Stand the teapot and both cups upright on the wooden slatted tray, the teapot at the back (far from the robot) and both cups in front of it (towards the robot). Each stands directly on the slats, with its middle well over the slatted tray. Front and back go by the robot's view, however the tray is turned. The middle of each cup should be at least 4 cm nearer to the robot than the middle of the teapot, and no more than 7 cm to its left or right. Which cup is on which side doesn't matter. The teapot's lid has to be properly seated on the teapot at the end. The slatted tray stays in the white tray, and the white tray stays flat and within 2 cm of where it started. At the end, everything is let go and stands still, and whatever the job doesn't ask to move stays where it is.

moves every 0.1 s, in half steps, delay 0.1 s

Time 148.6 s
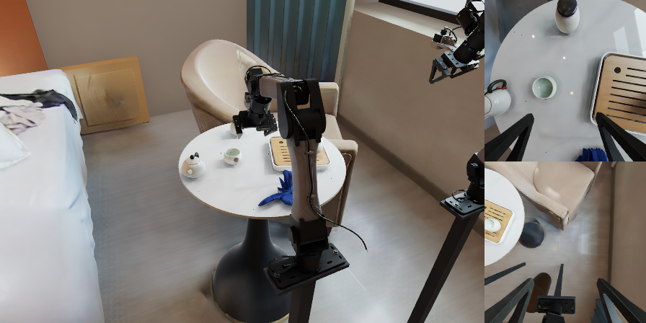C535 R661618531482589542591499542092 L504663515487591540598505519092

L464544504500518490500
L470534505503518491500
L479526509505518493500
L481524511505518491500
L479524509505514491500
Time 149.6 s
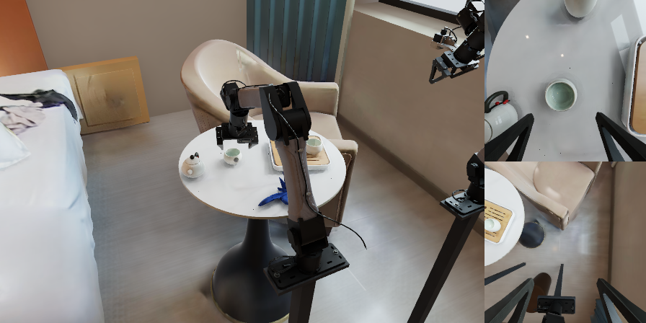C535 R661618531482589542591499542092 L491673514492592539599504510092

L488504512507508493500
L492504511507508493500
L496500513507508493500
L500498514507508493500
L504496514507506491500
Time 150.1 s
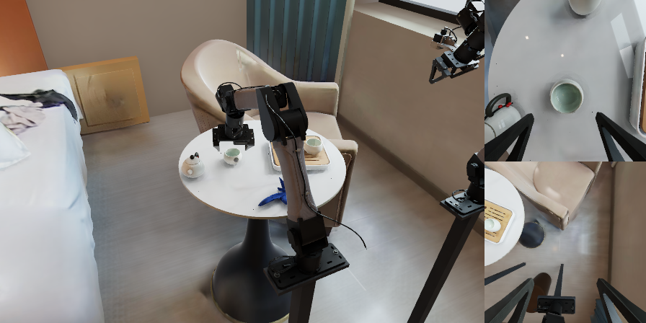C535 R661618531482589542591499542092 L488674514493592538600505508092

L506496511507506491500
L505498509507506491500
L505498509507504491500
L503498508505504493500
L503498508503502495500
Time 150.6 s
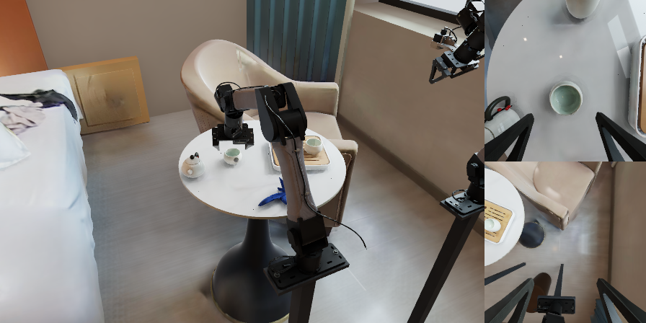C535 R661618531482589542591499542092 L488674515496591540600502507092

L503498506
L503498504
hold
hold
hold
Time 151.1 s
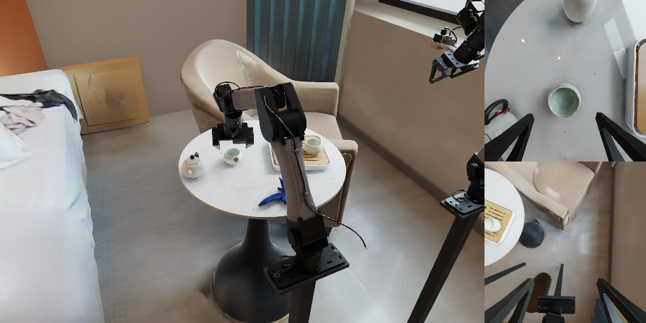C535 R661618531482589542591499542092 L489674516497591541600500506092

L499522506
L498540510
L498544510
L501548508
L503544504
L504542501
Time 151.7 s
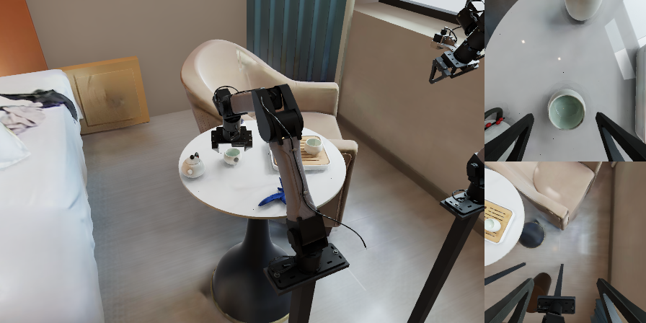C535 R661618531482589542591499542092 L487679519497590543600501506092

L506544497
L507540491
L508540489493500497500
L510540488493500497500
L510542488493498497500
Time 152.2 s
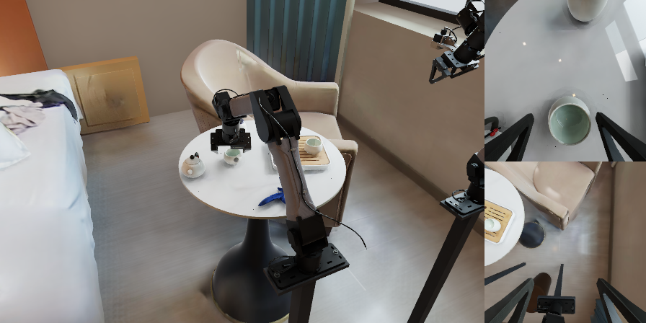C535 R661618531482589542591499542092 L486682521496590544600502506092

L510544488493498497500
L512542486493498497500
L512536486493500497500
L514530484493500497500
L514526486493500497500
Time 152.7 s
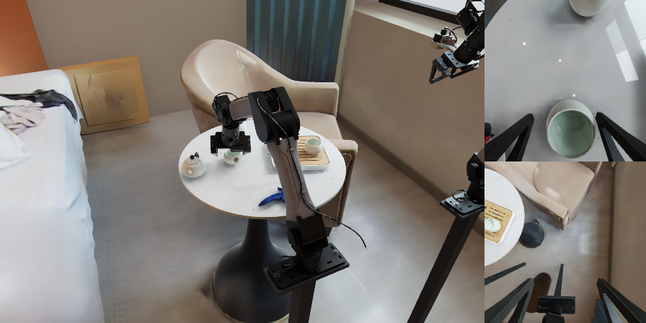C535 R661618531482589542591499542092 L486685521496590544600502506092

L514524484493498497500
L514526484493498497500
L514526484493498497500
L512520486493500497500
L507508493
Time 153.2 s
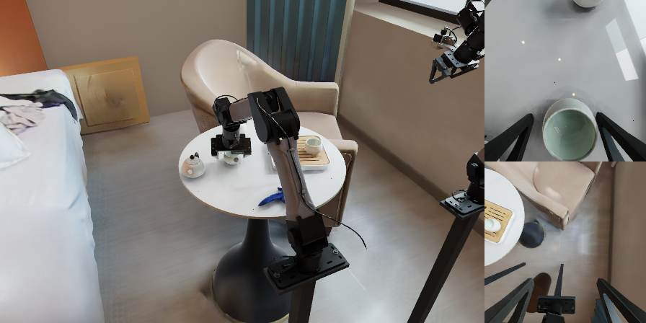C535 R661618531482589542591499542092 L487688520497591542600501505092

L504502497
L502502498
L501502496
L501502496
L501502496
L501502496
L501502496
L501502496
hold
L500502498498498500495
L500500498498500500495
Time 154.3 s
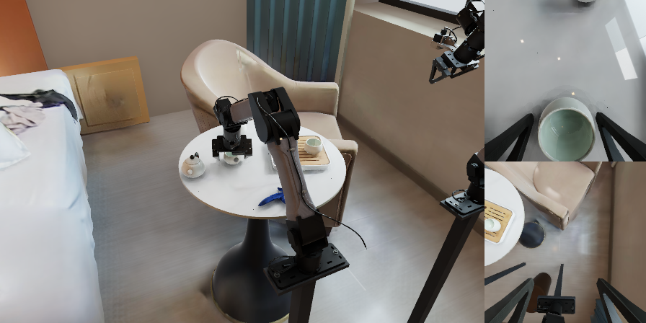C535 R661618531482589542591499542092 L488688520497591542600501506090

L500500498498500500490
L500500498498500500490
L498500498498500500490
L498500500500500500490
L498500500500500502490
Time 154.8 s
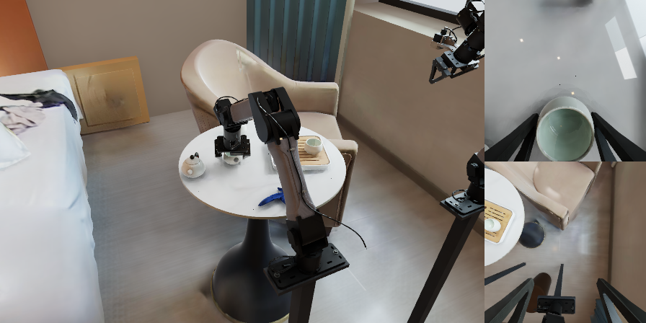C535 R661618531482589542591499542092 L488688519498591541600500506072

L496498503500500502490
L496498503500500502490
L496498503500500502490
L498498502500500502495
L496498503500500502495
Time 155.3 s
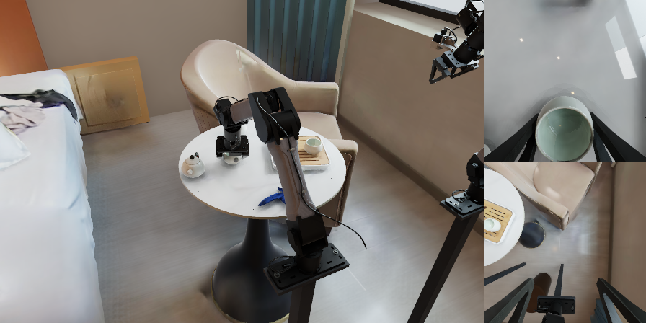C535 R661618531482589542591499542092 L488688519498591541600500506067

L500466502500500502495
L504432501502500500505
L535404501502506500500
L561380505506510501500
L585386503509514503500
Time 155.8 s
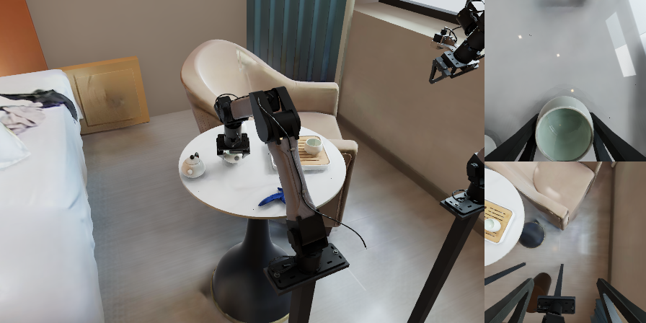C535 R661618531482589542591499542092 L490686518499593537600500505067

L592388504512514502500
L585404501514510502500
L582432491510508500500
L582456483506506499500
L583464485506508499500
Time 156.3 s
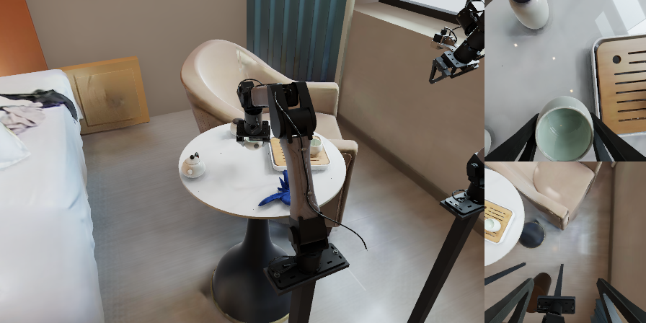C535 R661618531482589542591499542092 L511675519503592539600500493067

L585464489508508501500
L584458495510508500500
L581456500514506502500
L577464502516506502500
L569472503516506500500
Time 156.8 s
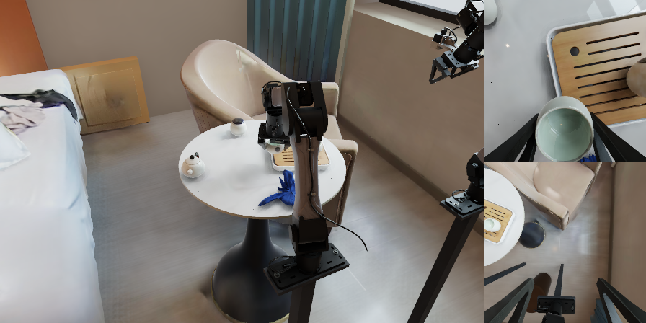C535 R661618531482589542591499542092 L530677516506594534599499484067

L560472509518504499500
L535464515520500499500
L521470517520500499500
L513474516520498499500
L513478516520500501500
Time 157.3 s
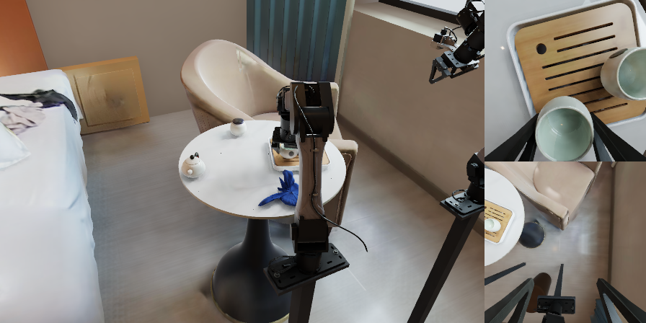C535 R661618531482589542591499542092 L538680515508594534598499480067

L517478516518500499500
L515474518518500499500
L509474519518500499500
L504480516516498500500
L502486514516498498500
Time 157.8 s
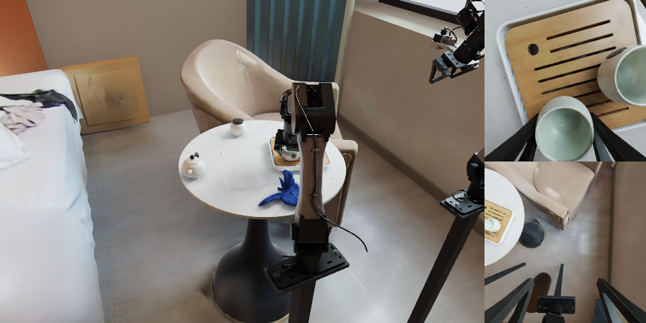C535 R661618531482589542591499542092 L541682515508593536598500479067

L503490510514498498500
L503492506510500498500
L502492500508500499500
L502492498506500499500
L502492498
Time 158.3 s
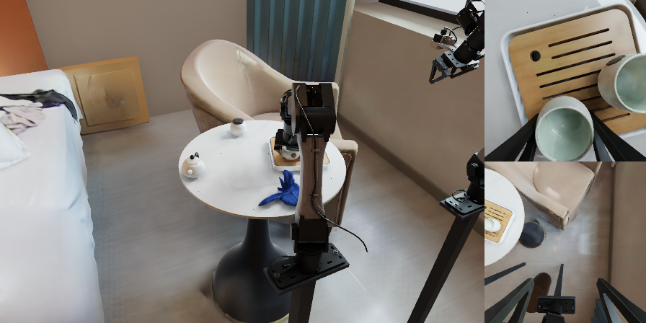C535 R661618531482589542591499542092 L541682517508591540598501479067

L501492496
L501492496
L501492496
L501492496
L501492496
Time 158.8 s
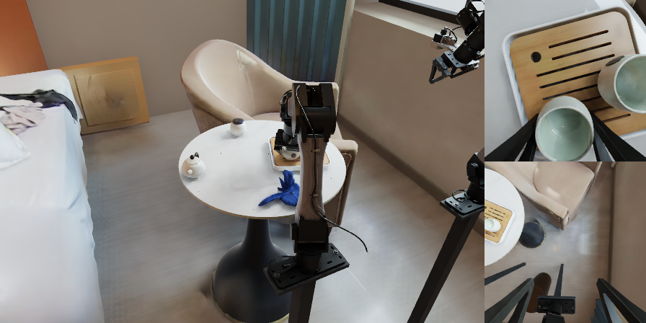C535 R661618531482589542591499542092 L541682517508591541598501479067

L501494496
L500494498
L500494500
L500494500
L500494500
L500494500
L500494500
L500494502
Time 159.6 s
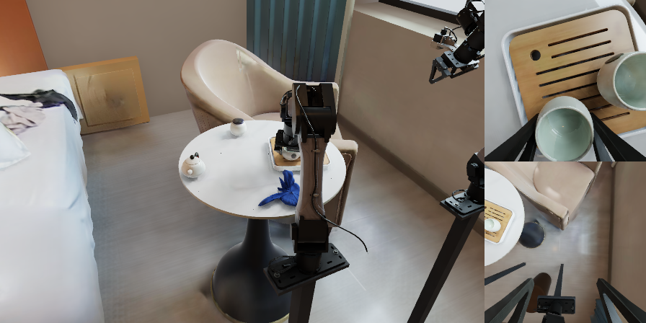C535 R661618531482589542591499542092 L541682516508591541598501479067

L501494504
L501494504
L501494504
L501494504502500500515
L499494506502500500515
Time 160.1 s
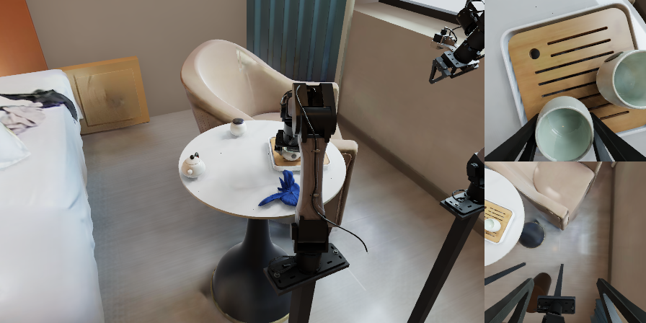C535 R661618531482589542591499542092 L541682516508591540598501479071

L499496504502500500510
L499498504
L499498504
L499498504
L495466493
L493432481
L483394468
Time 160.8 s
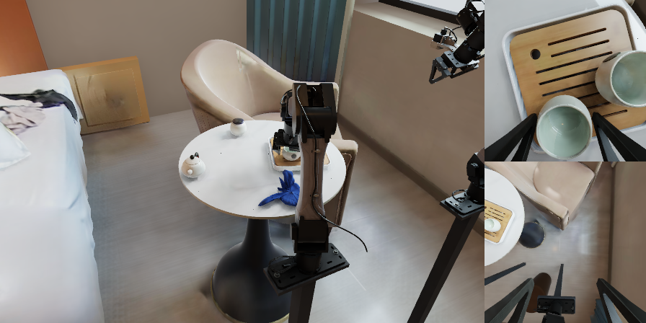C535 R661618531482589542591499542092 L541679515508591540598501479081

L474368462502498500500
L453372455500496500511
L433390444496496501511
L420434443490496500506
L421466449488498498500
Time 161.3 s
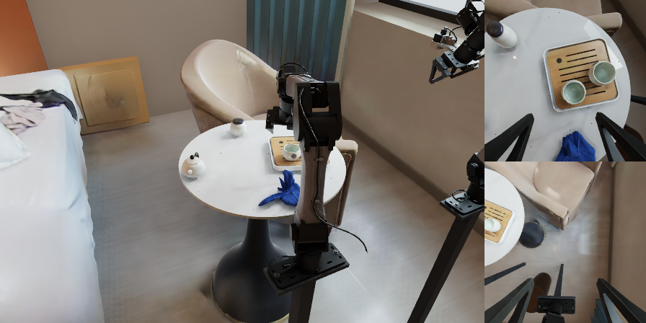C535 R661618531482589542591499542092 L530653508504589546599503486092

L427486459487502496500
L457496472491506495500
L455496481495506495500
L447500486499506496500
L431502488499504496500
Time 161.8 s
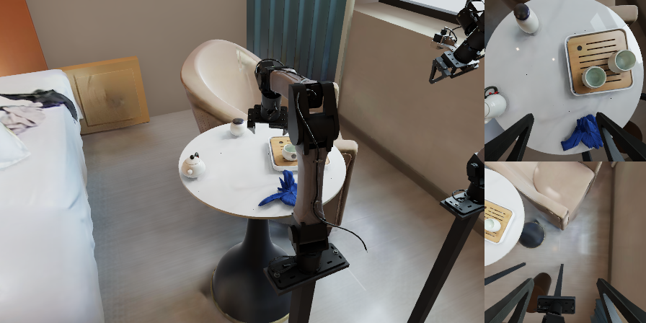C535 R661618531482589542591499542092 L518651503502591542599503490092

L444502492
L447508496499504496500
L443520499499504494500
L429530499497504492500
L441532501497504492500
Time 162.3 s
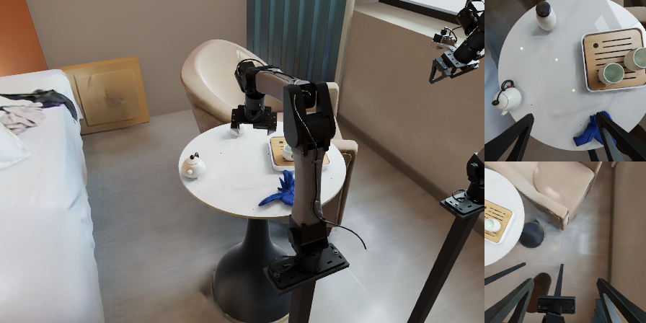C535 R661618531482589542591499542092 L502650499499590544600504495092

L444538503495504493500
L444540503497506492500
L430542505499504492500
L444540505497504492500
L442540505499504494500
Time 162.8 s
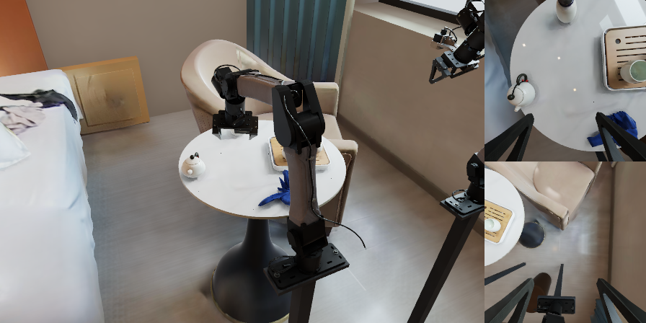C535 R661618531482589542591499542092 L488654497497591542600503500092

L439540509499504494500
L425542510501502494500
L438540507501502494500
L440544505501502494500
L437544510501504494500
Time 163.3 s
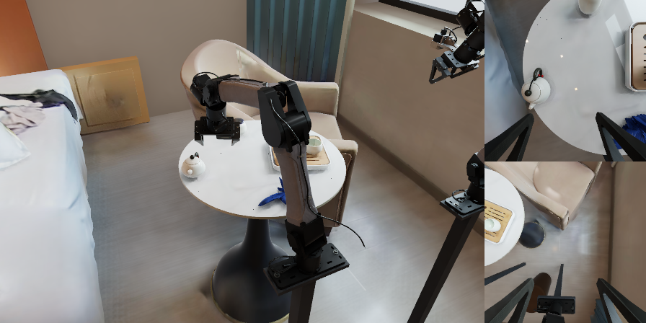C535 R661618531482589542591499542092 L475658495496591541600503503092

L427544513503504493500
L443542511501504494500
L454544505501504492500
L463540508501504494500
L463540510501504494500
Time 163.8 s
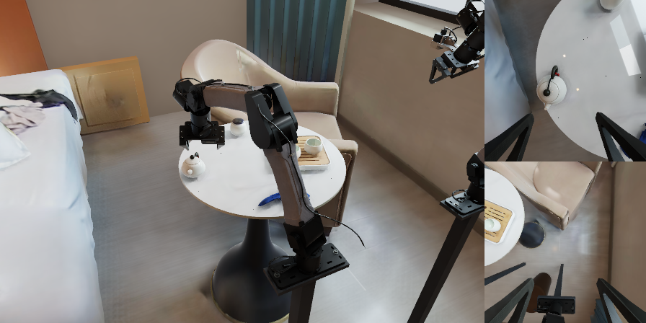C535 R661618531482589542591499542092 L464661496494591541600504506092

L465542507501504492500
L469540507501504492500
L475538506501504492500
L483536507501506492500
L483536507500506490500
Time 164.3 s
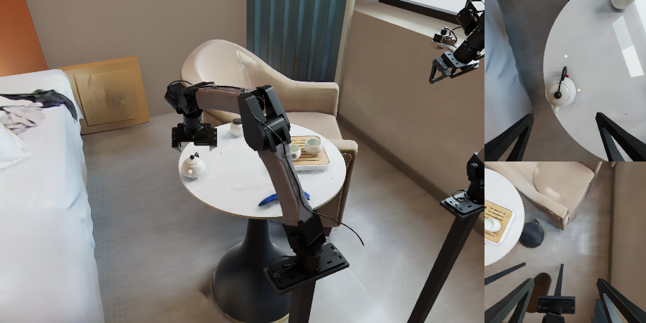C535 R661618531482589542591499542092 L459663496493591541600505507092

L483538507500504490500
L482540503498504490500
L486542500498504490500
L492540503498504490500
L496538503498506490500
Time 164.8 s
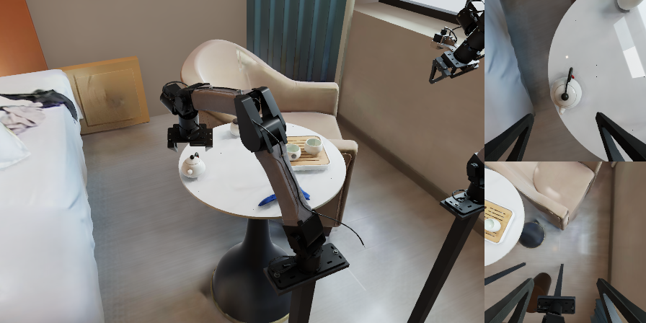C535 R661618531482589542591499542092 L455663496492590542600505508092

L499536504498506490500
L499536504498506490500
L499536504498506488500
L501538504498506488500
L502534500498504490500
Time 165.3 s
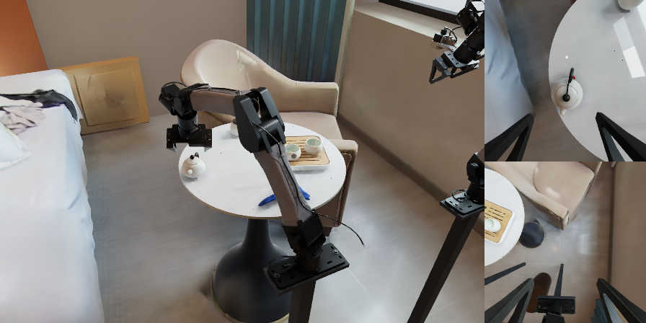C535 R661618531482589542591499542092 L454665497494590542600503507092

L506522497499502492500
L506506499
L506504499
L504504497
L502504498
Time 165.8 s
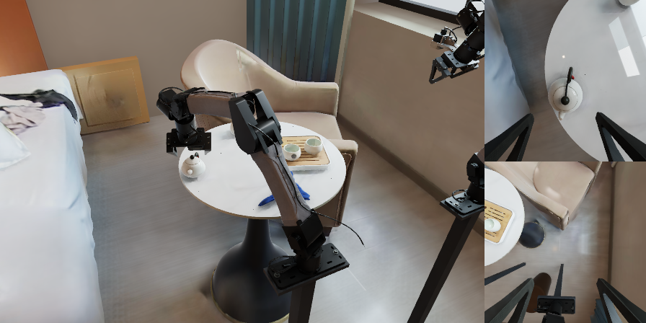C535 R661618531482589542591499542092 L455667497497591542600500506092

L502504498
L502504498
L502504498
L502504498
L502504498
L502504498
L502504498
L502504498
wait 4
L499514504
L497530509
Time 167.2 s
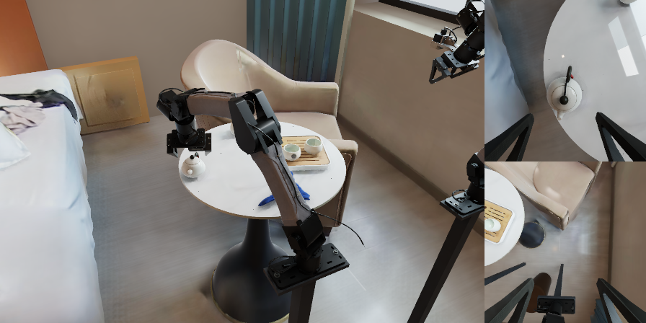C535 R661618531482589542591499542092 L455668496498591541600499506092

L494544515
L489548522
L486550526505500505500
L486548528505500507500
L488530526505500507500
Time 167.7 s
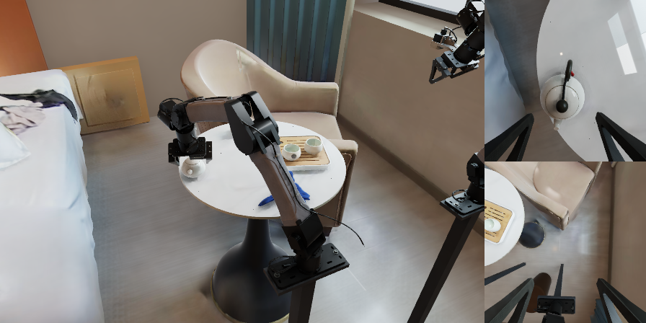C535 R661618531482589542591499542092 L456678496500592539600497506092

L488524528505500507500
L490522528505500507500
L492524528505498507500
L493524523503498506500
L493522521503498506500
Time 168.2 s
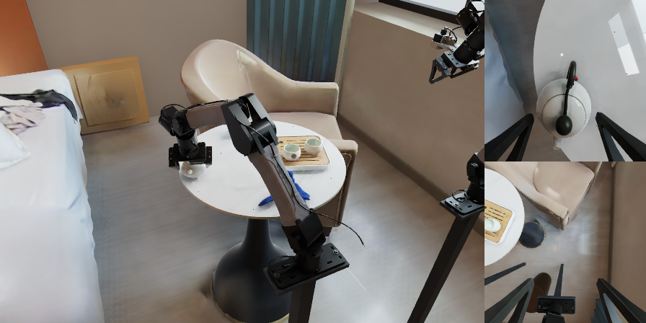C535 R661618531482589542591499542092 L455683498500592540600498505092

L491518522503498506500
L491518520503498506500
L491520520503498506500
L493520519503498506500
L495514517503498506500
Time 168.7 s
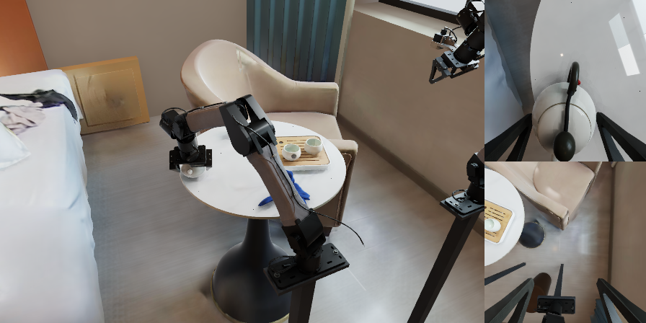C535 R661618531482589542591499542092 L455686499500591541600498506092

L495508517503500506500
L493504517503500506500
L492504515503500506500
L492502515503500506500
L492502515503500506500
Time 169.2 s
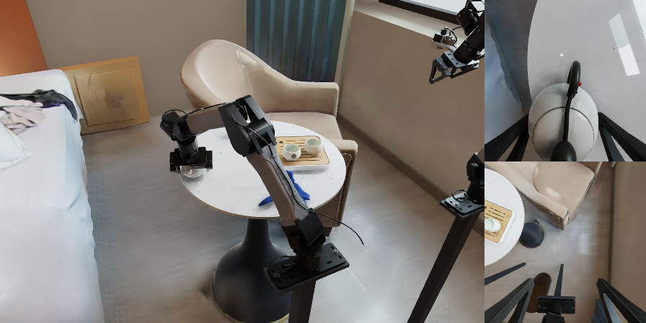C535 R661618531482589542591499542092 L455687499499591541600498505092

L494500513
L495500509
L495498505
L494496503
L496496501
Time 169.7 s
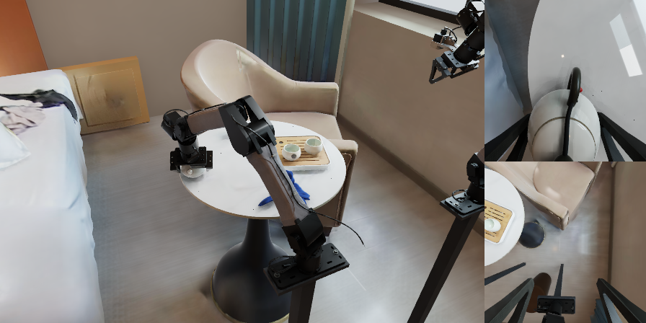C535 R661618531482589542591499542092 L455688501498591542600500505092

L498498500
hold
L498496500
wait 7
L498498502500500500495
L498498502500500500495
L498498500500500500490
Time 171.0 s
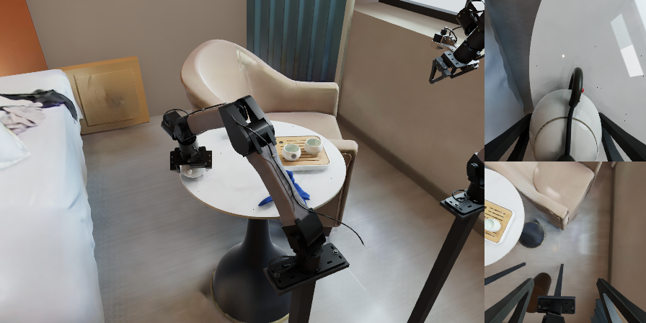C535 R661618531482589542591499542092 L454687501497591542600500506089

L502502498500500500490
L502502498498500498490
L502502498498500498495
L502502498498500500495
L510468500500498498495
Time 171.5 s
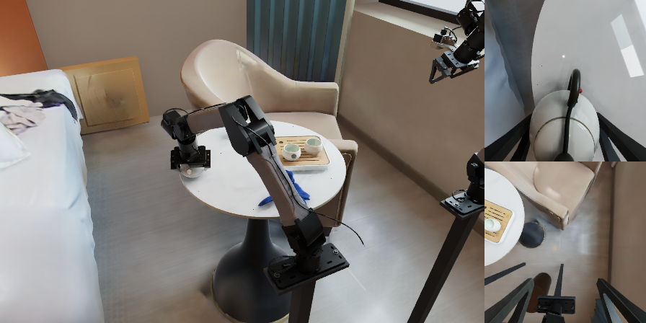C535 R661618531482589542591499542092 L454687501497591542600501506083

L517434503500498498505
L549410519500496500500
L580390536502494502500
L598394544505492503500
L598396544509490505500
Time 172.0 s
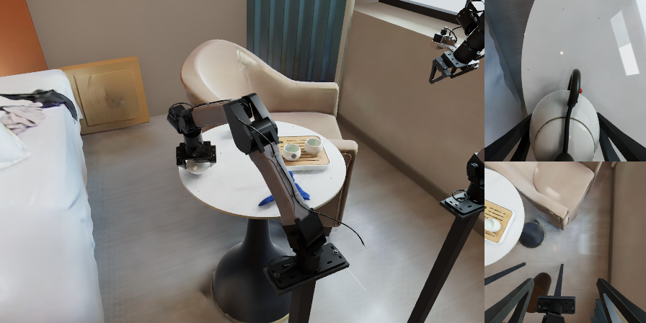C535 R661618531482589542591499542092 L464682506499593538600498507083

L586412533509488505500
L552440512507486503500
L550454510505486503500
L557458516507486503500
L568450524509486505500
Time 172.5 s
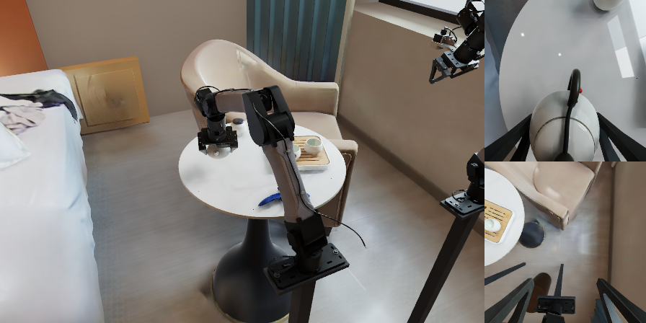C535 R661618531482589542591499542092 L478677511498593536599498511083

L557440528513490506500
L556436534515490508500
L554440534516488510500
L562444535516486510500
L547446529515488508500
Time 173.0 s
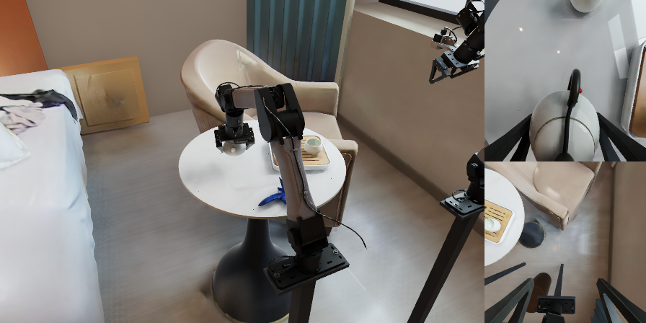C535 R661618531482589542591499542092 L493676516497594534599498515083

L552444535515490508500
L552444536517488507500
L559444542517486507500
L544444536517488507500
L549444541519488507500
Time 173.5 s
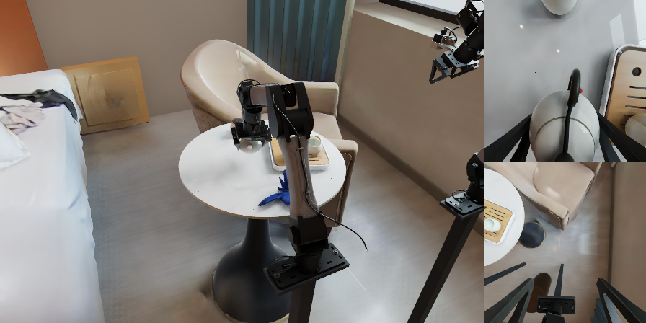C535 R661618531482589542591499542092 L506676520496594533599499517083

L549444545519486507500
L559446554519486507500
L544446550519488507500
L550460547517490505500
L549480541511486504500
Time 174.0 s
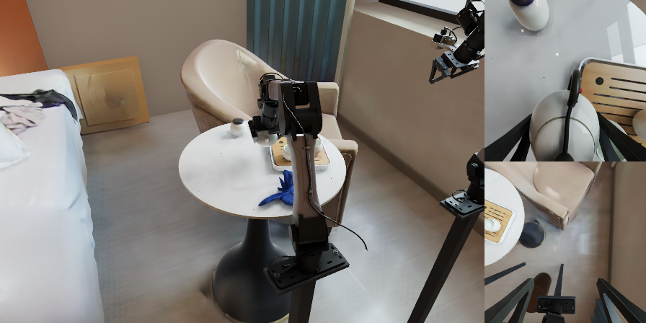C535 R661618531482589542591499542092 L521672527493592538598499520083

L559490543509486505500
L544488536507488503500
L552490533507488503500
L548490533507486503500
L548492535507486505500
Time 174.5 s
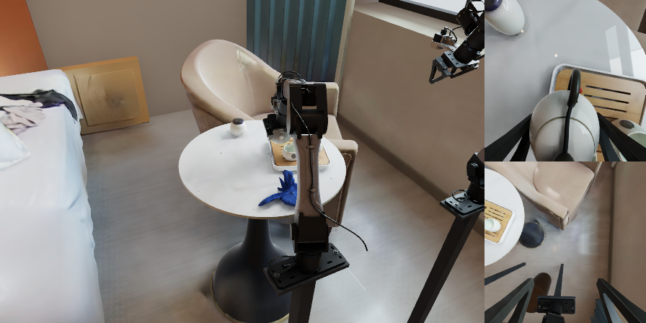C535 R661618531482589542591499542092 L533674533492592538597499524083

L535492527507488505500
L529498520505490503500
L517500518507490503500
L511500521507490505500
L511500521507492505500
